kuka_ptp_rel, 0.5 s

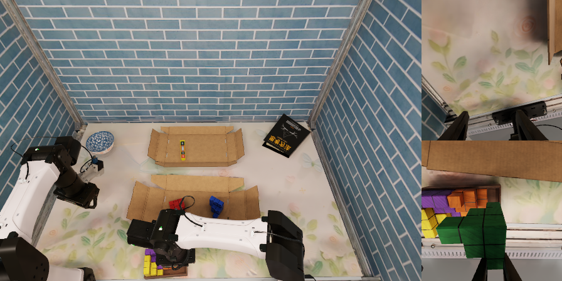R joints 78 105 89 -75 1 75, 74 25 120, 0 -1 -100, 5 -100 1, 17. L joints 5 82 77 -85 0 24, 232 326 169, 0 0 -100, -33 -94 0, 54. Camera -119 -62 895, 64 -1 -77, -1 -100 0

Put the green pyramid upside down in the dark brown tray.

R: PTP_REL {A1 -0.27, A2 0.75, A3 -4.51, A4 5.22, A5 0.11, A6 -0.17}
R: GRIP(11.5)
L: GRIP(55.0)
